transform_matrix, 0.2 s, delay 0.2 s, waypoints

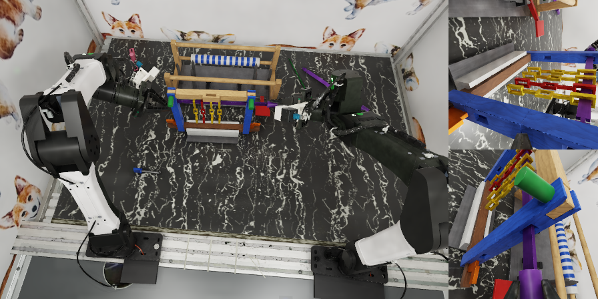R 383 -74 178, 31 88 -36, 72 3 69, 17. L 373 226 143, 7 -88 -47, -9 -48 88, 0. Camera -33 35 801, 40 3 -92, 8 -100 1
right matrix: -0.618 0.722 0.310 0.383 0.476 0.030 0.879 -0.074 0.626 0.691 -0.362 0.178; gripper: 0.017
left matrix: 0.994 -0.088 0.067 0.373 0.017 -0.475 -0.880 0.226 0.109 0.875 -0.471 0.143; gripper: 0.000

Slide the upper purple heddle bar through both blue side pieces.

right matrix: -0.622 0.709 0.331 0.386 0.489 0.023 0.872 -0.058 0.611 0.705 -0.361 0.186; gripper: 0.000
left matrix: 0.994 -0.087 0.068 0.373 0.018 -0.481 -0.877 0.227 0.110 0.872 -0.476 0.143
